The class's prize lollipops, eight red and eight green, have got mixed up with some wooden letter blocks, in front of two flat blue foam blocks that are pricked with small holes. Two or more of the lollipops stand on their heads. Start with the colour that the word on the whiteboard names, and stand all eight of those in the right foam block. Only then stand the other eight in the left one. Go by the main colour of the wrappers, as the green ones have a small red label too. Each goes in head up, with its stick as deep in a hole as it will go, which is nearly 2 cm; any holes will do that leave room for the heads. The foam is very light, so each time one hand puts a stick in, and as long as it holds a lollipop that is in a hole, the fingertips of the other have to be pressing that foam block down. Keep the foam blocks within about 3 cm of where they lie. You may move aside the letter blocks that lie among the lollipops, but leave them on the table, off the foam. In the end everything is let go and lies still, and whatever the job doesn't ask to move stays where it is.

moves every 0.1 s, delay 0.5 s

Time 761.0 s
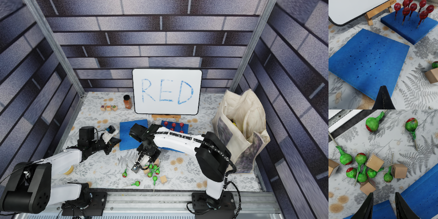C550 R474701327483599497416487552033 L436703354567555550560499420000

R463502485504487497500
R469500488503489498500
R472498490502491499500
R475497491502492500500
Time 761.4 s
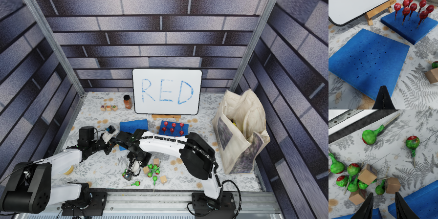C550 R465705323492600499408493539033 L436703354567555550560499420000

R479496491501493500500
R482495492501494501500
R483494493500495502500
R484494493500496503500
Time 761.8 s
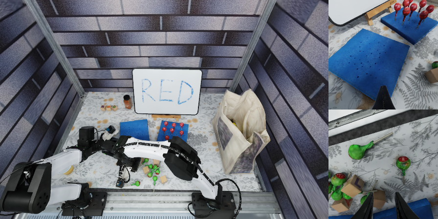C550 R455709319500600502404500527033 L436703354567555550560499420000

R483494493500496503500
R482495492500496503500
R481495492500496503500
R484494493500497503500
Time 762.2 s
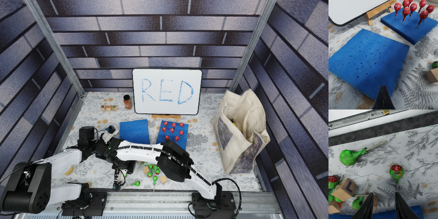C550 R451711317504600504402504521033 L436703354567555550560499420000

R487493494500498504500
R489492495500498504500
R489491495500498505500
R488491495499498505500
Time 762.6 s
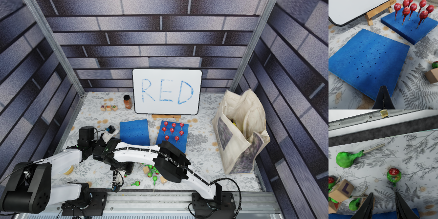C550 R449712316506600504402505518033 L436703354567555550560499420000

R488491495499498505500
R489491495499499505500
R492494496499499503500
R495497497
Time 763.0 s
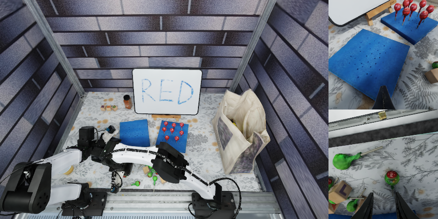C550 R448713316507600505402506517033 L436703354567555550560500420000

R496497499
hold
hold
R501502500
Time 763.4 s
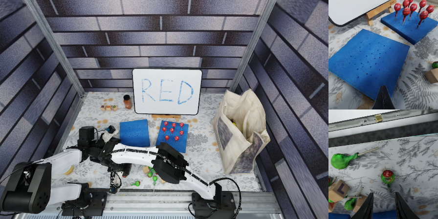C550 R446711315505600506401504516033 L436703354567555550560500420000

hold
hold
hold
hold
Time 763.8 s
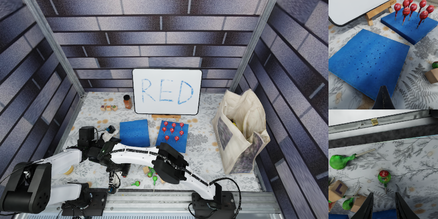C550 R445710315503600505401502515033 L436703354567555550560500420000

hold
hold
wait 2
R499504499502496500500 L501512501
R499509497504491500500 L502522503
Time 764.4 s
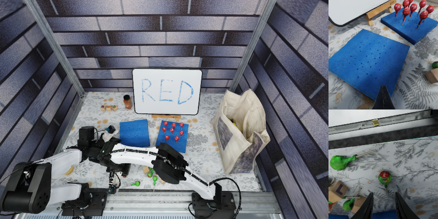C550 R445711314504600505401503515033 L436703354567555550560500420000

R499519497504491500500 L502533502
R500526498503493500500 L503534501
R498525501503496501500 L504525502
R496518503503498501500 L503513504
R497516504503499501500 L503510503
R499515503 L503512500
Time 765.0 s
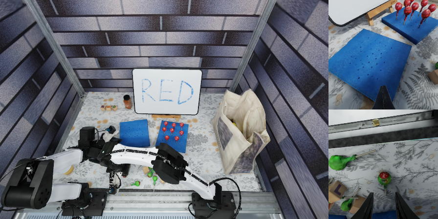C550 R445712314504600505401503512033 L436706355567555550560500420000

R500512503 L503513497
R501509503 L501513495
R501507502 L500511495
R502506502 L500512493
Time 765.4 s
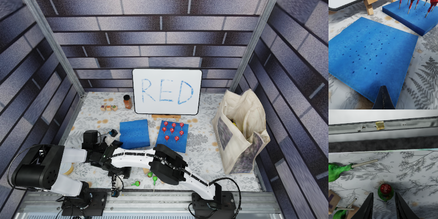C550 R445718313504600506400503507033 L436714356566556550561500421000

R503506502 L500514491
R503506502 L499514491
R503505501 L498515491497500500500
R501502501 L498515490495500501500
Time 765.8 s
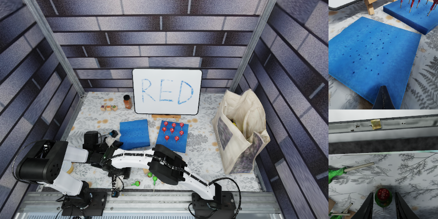C550 R444720313503600506400502507033 L436716356566555552561501421000

L498515490495500501500
R500500500500499500467 L498515490494500501500
R500500499500499500467 L498515490494500501500
R500500499500499500475 L498515490494500502500
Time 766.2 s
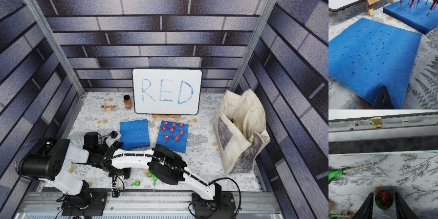C550 R445721314503600507400503507033 L436717356567552553561503420000

R500500499500500500475 L498514490493499502500
R500500499500500500475 L498514490493499502500
L499514490493499501500
L499513490493499501500
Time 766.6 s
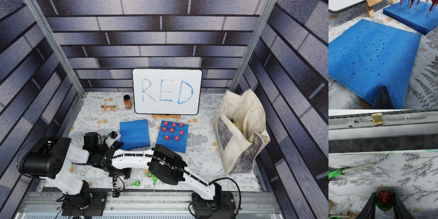C550 R445721314503600508400503507026 L436717357568551553560503420000

L499512491493499501500
L499512491493499501500
L499512491493499501500
L499512491493499501500
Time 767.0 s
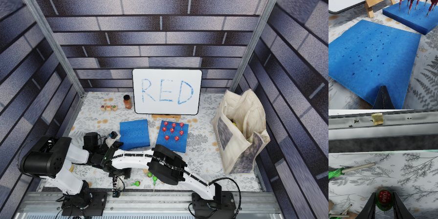C550 R445721314503600508400503506026 L436717357568551553560504420000

L499512491492499501500
L499512491492499502500
L499512491492499501500
L499512491492499501500
